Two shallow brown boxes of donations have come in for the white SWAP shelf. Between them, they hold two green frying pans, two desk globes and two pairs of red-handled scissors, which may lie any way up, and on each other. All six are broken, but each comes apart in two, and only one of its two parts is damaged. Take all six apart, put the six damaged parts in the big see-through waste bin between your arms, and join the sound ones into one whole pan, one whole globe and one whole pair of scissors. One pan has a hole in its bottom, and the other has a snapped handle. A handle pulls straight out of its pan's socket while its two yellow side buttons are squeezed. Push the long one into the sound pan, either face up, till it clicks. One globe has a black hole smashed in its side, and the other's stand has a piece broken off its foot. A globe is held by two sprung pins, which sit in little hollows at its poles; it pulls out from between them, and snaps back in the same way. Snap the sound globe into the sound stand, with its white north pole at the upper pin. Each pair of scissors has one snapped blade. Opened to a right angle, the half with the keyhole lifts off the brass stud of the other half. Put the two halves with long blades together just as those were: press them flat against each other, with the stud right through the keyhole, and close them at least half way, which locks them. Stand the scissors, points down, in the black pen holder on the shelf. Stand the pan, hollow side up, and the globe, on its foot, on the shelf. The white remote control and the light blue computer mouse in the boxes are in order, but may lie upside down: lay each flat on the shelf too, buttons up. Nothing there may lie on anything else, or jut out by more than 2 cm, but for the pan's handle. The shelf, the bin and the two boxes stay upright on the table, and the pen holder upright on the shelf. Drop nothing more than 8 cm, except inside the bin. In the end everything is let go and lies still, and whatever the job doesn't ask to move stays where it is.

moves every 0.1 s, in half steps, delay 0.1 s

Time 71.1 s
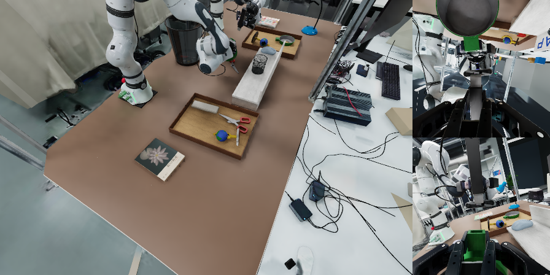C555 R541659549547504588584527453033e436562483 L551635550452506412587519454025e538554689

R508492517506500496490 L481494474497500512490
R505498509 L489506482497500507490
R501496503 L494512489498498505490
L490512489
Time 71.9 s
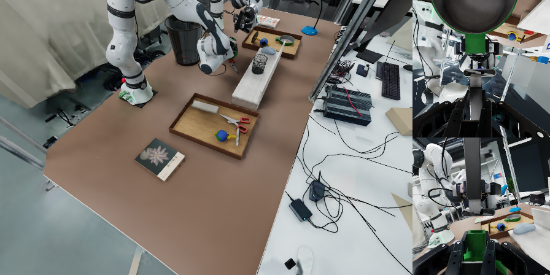C555 R542658551548501588585526454033e437563483 L546637545452500412585526454025e541556685

L498512499
L498508499
hold
hold
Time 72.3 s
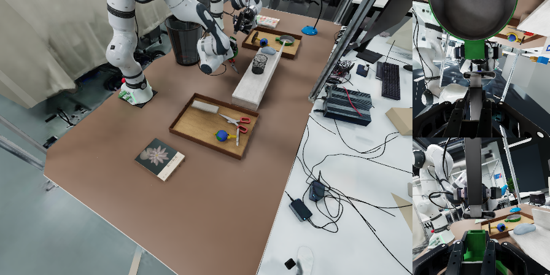C555 R542658552547501588585526454033e437563483 L545638545453500412585526454025e542557684

hold
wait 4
L499512502502500501490
L497522503504500500490
L493528506
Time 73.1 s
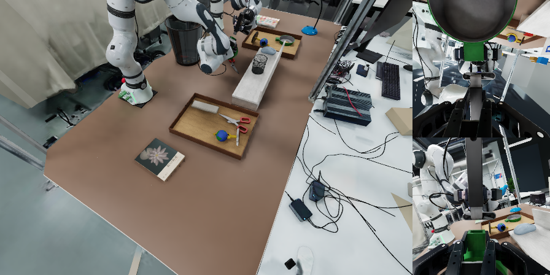C555 R542658552547501588585526454033e437563483 L545640545453500412585526454025e542557683

L493524506
L495524506
L496522505
L497512503
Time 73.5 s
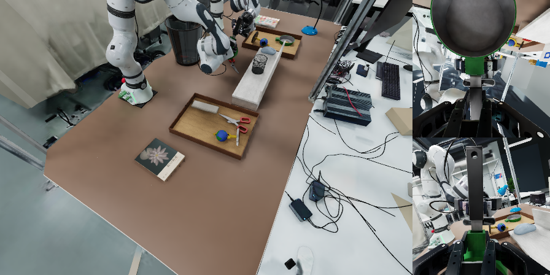C555 R542658552547501588585526454033e437563483 L544645546453502412585526455025e544558682

L497510501
L497512501
L497516503
L497516503
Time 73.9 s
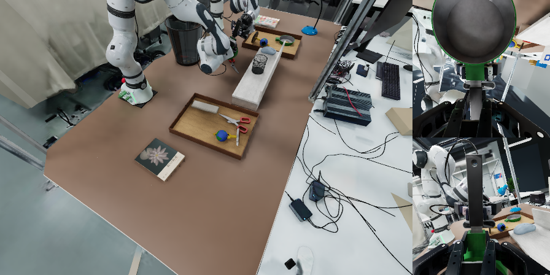C555 R542658552547501588585526454033e437563483 L543648547453501412585526455025e545559681

L497514503
L497514503
L499508502
L499506502
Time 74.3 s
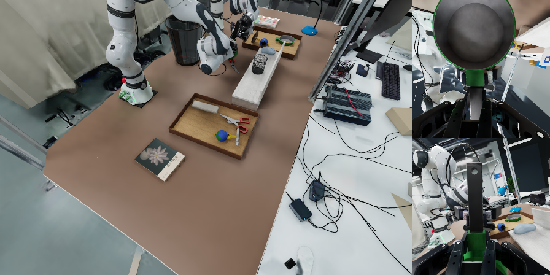C555 R542658551547501588585526454033e437563483 L543650547453501412585526455025e546560680

L499504502
L499504502
L499504502
L499504502
L500504500
hold
L500504500502500501522
L500504500502500501522
L500504500503500499522
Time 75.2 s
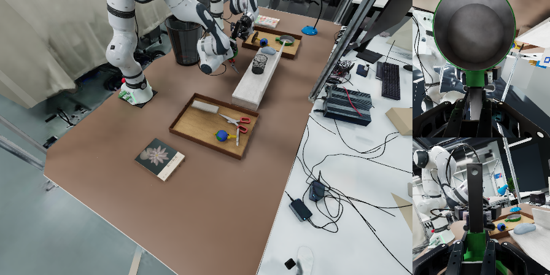C555 R542658552547500588585526454033e437563483 L543650547453501412585527455029e546560680

R500506496 L500500500500500500514
R500506496 L500498500500500500505
R499504497
hold
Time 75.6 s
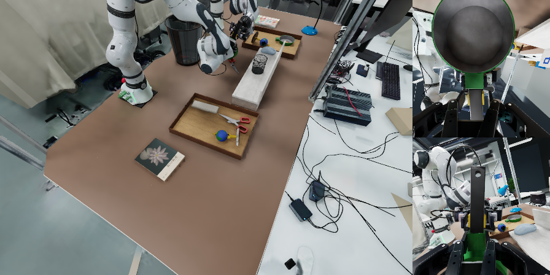C555 R542658552547501588585526454033e437563483 L543651547453502412585527455047e546560680

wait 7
L512500521
L523498541
R495496482 L517502560501496503500
R490492465 L501508562505492504500
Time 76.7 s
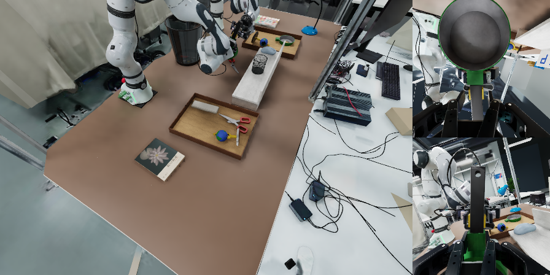C555 R542658551547501588585526454033e436562483 L546651552454502411585527456047e545558682

R499472458497504501490 L475516546506488505500
R513458466495508502490 L469514530506486505500
R523454482495508502490 L466516507506488505500
R521462488497508503490 L471512496505490504500
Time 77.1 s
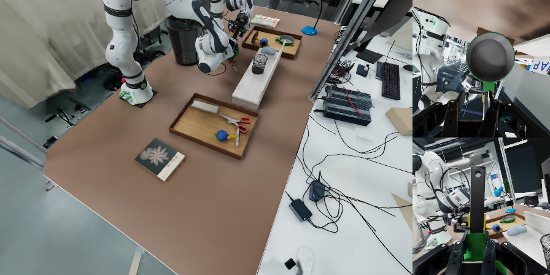C555 R543652544551503586583525450033e432559482 L541654561460505408587533464047e539555687

R513482491 L488504492501494503500
R513482491499504502490 L492504488
R514478493499502502490 L496502485
R515480491 L495502482
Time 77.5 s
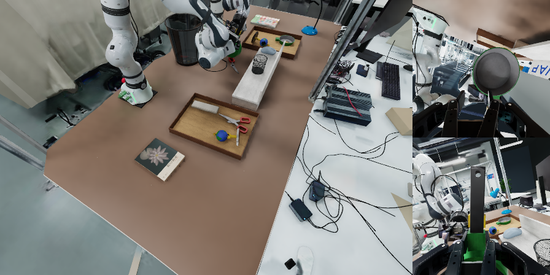C555 R546647542554504584581525447033e428557482 L538655560463505407588535467047e537554687

R510484493497502501490 L496502489
R507490494 L502500496
R507488494497504501490
R506488496
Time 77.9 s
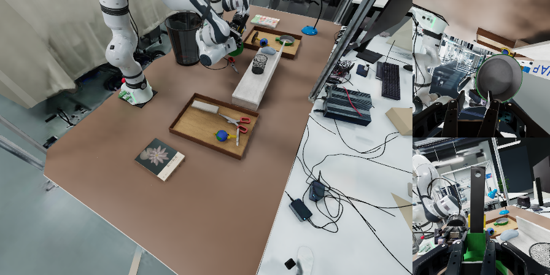C555 R548645540555506583580525445033e427557483 L537655558463505407588535467047e538555686

R506490496
R505488498499502502490
R509488495
R505490498
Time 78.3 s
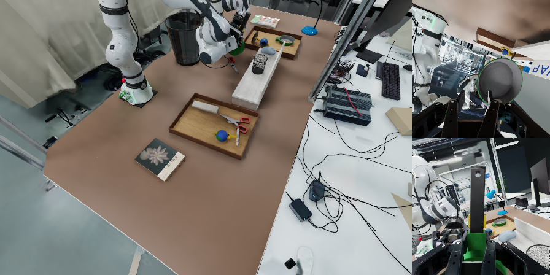C555 R550642539557507582578525443033e425556483 L537655558463505407588535467047e538555686

R502496501
hold
hold
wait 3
L492502483500498500485
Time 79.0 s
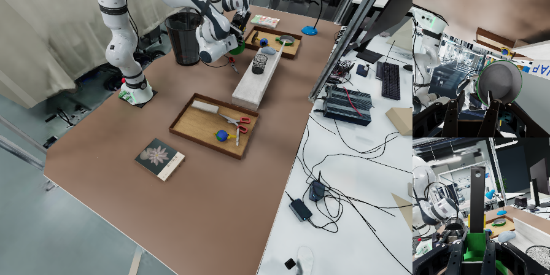C555 R550642539557507582578525443033e424556483 L538655558464505407588535467047e538555686

L484502468500498500485
L479504460500498500489
L486502467
L496502480
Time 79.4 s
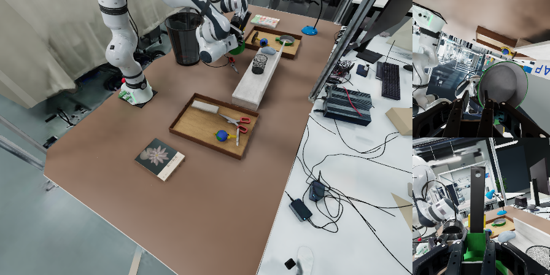C555 R550642539557507582578525443033e424556483 L534656552465505407588535468032e539556683

L494502484
L494502484
L492502483
L497500488
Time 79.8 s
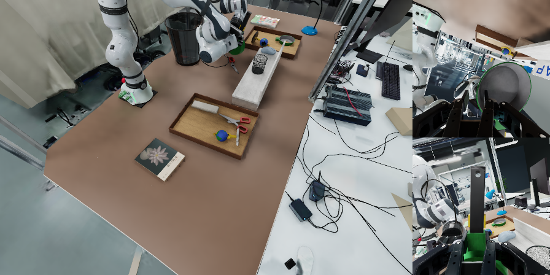C555 R550642539557507582578525443033e424556483 L533656549465505407588535468032e540557681

L496500489
L495500487
L493502486
L498502490
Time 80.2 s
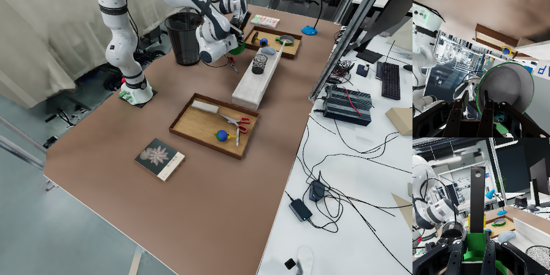C555 R550642539557507582578525443033e424556483 L532656546465505407588535468032e540558679

hold
hold
hold
L500498500500500500468
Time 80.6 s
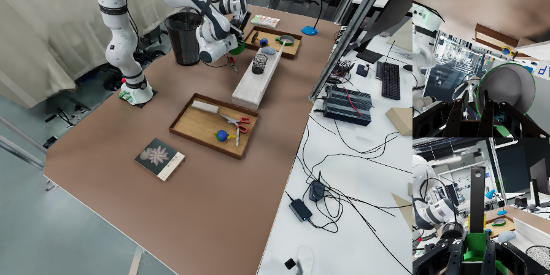C555 R550642539557507582578525443033e424556483 L532656545465505407588535468032e541559679

L500498500500500500468
L499498502500500500472
L499500502500500500482
L499500502500500500491
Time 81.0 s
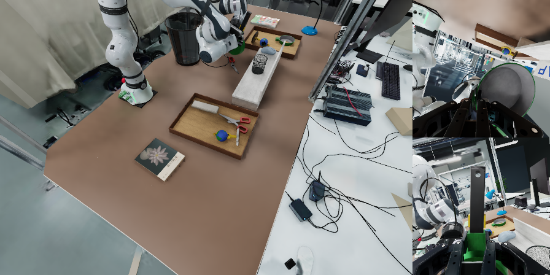C555 R550642539557507582578525443033e424556483 L532656545465505407588535468009e541559679

L497500501500500500495
L497500501500500500495
L497500501500500500495
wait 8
R500500500500500500518
R500500500500500500518
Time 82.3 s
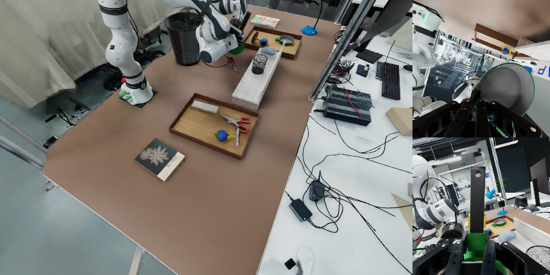C555 R550642539557507582578525443033e424556483 L532656545465505406588535469005e541559679

R500500500500500500518
R499502502502500501511 L503498499
R498502504 L510496498
R498504504 L508498497
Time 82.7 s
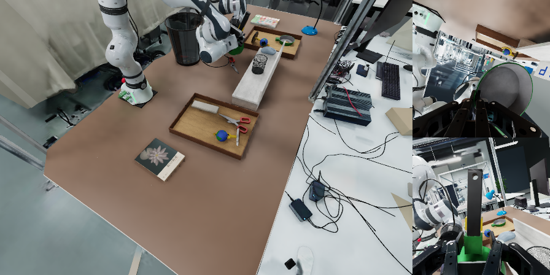C555 R551641539557507582578525443051e425556483 L531656546465505407588535468005e541558679

hold
hold
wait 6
R487498481
R473496462
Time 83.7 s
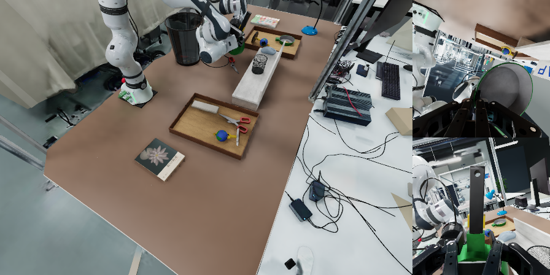C555 R550642539557507582578525443050e425556483 L532656545465505406588535469005e541559679

R459490444 L511500509502500495495
R457488441 L522500519506500487495
R458488442 L528500495513498475495
R461488441 L523502464517498468495
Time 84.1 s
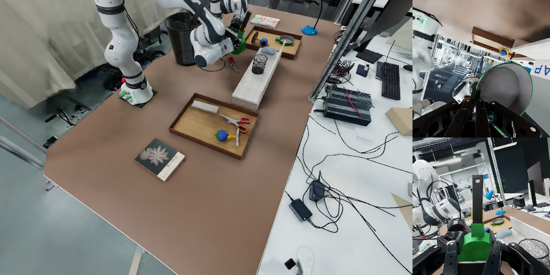C555 R544640528558506581578525443050e419553481 L536657547466510407591529470005e540558680

R462486439 L517504438517498466495
R462486439 L519510438517500468495
R462486439 L525514445517502466495
R462486439 L524508443519502467495
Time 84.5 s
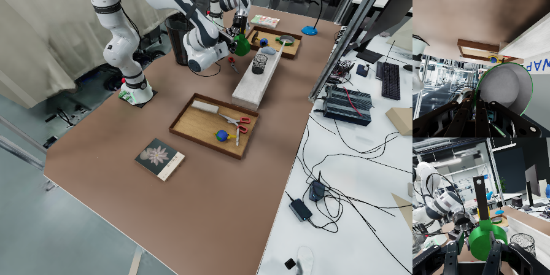C555 R537638515558506581578525443050e412552479 L540658537470529409596510472005e539559677

R463486441 L523506440519504467495
R463486441 L522508442521504468495
R463486441 L524510443520506470495
R462486439 L524508443520506470495
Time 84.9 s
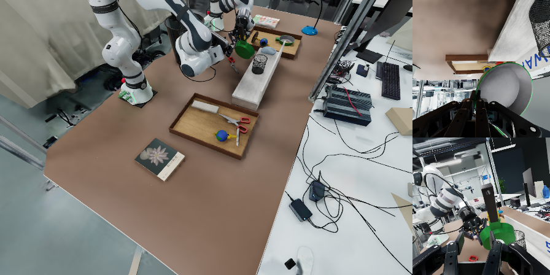C555 R530635502558506581578525443050e407550477 L545660525477547415595491469005e540564669

R463488441 L520506446519508472495
R477492468 L514504465513504482495
R478494470 L514504469514504484495
R487498485 L512500479510502487495
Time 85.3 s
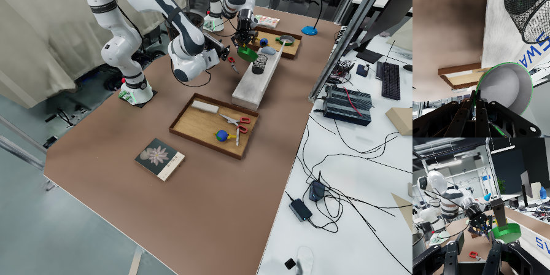C555 R524633492558506582578525443050e403550476 L548661516482560422590479462005e539570661

R481492469 L516502461515506481495
R477490468 L517508453518510475495
R476492465 L527512451523512473495
R478492466 L528512458523512473495
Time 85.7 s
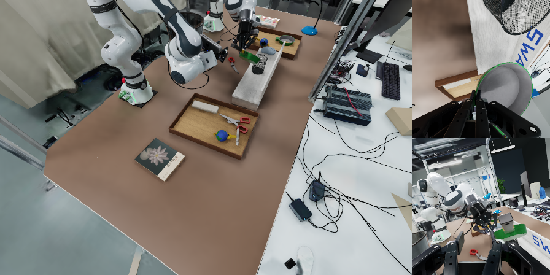C555 R521632486558506582578525443050e402550475 L551663509487571431583470454005e534573656

R482494477 L528518471523512473495
R486494478 L526520477523512473495
R491496487 L523528488524514476495
R495498498 L527530495524516476495
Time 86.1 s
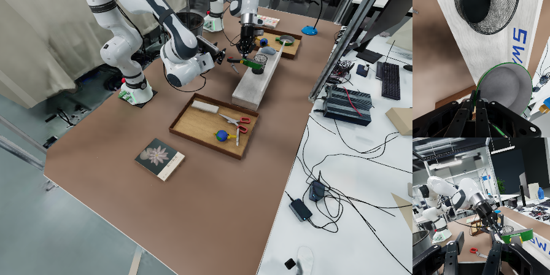C555 R518631481558506582578525443050e401550474 L556668504495584445571464439005e529581648

L529534509523516478495
L527538514523514478495
L521542521524516480495
L520538520523516482495
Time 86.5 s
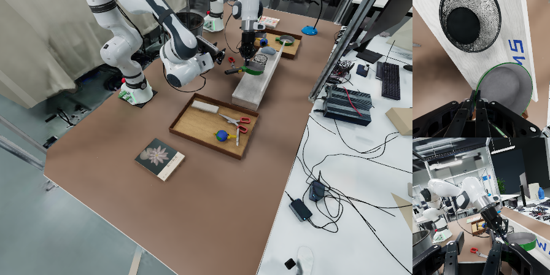C555 R518631481557506582578525443050e401550474 L562676507504592462557466425005e528587644

L515520511513510491495
L513516506508506493495
L507520508510508493495
L508522506510506493495
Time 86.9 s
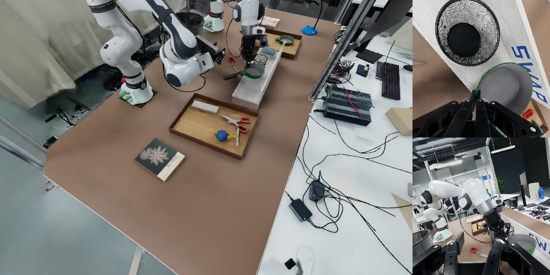C555 R518631481557506582578525443050e400550474 L565682511509596472548471417005e528591641

L503516499504504495495
L503510499501504498495
L502512501503502499495
L503510499
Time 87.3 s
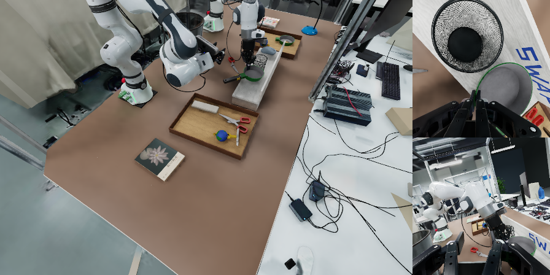C555 R518631481557506582578525443050e400550474 L566687512511597476545474414005e528594640

L499508497
L499508497498502499495
L499510497
L498508495
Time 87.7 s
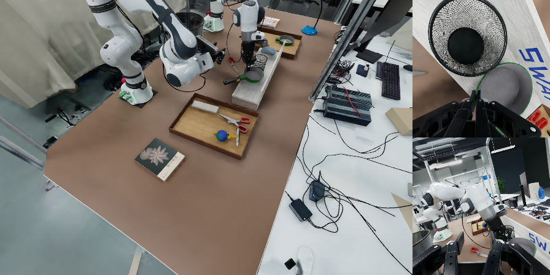C555 R518631481557506582578525443050e400550474 L567689512511597477544475414005e528595639

L498502495
L498496495
L497496497
L497496497
L497496497
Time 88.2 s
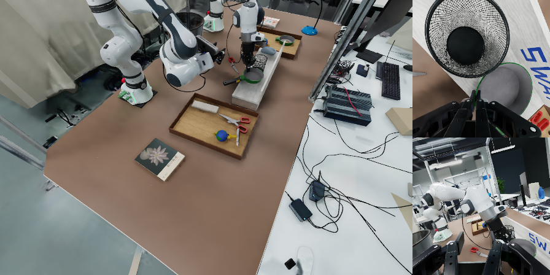C555 R518631481557506582578525443050e400550474 L567690512511597477544474414005e528596639

L499496497
hold
hold
hold
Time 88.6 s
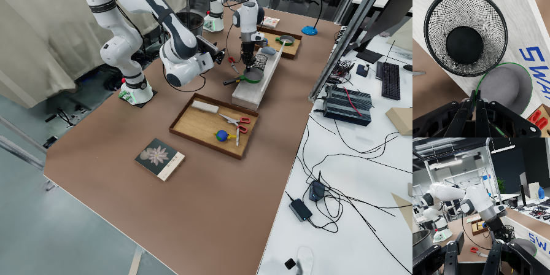C555 R518631481557506582578525443050e400550474 L566690512511597476544474414005e528596639

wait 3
L498512499498500499495
L499520497495500496495
L499522497495498496495
L500518500
L502512501497500497495
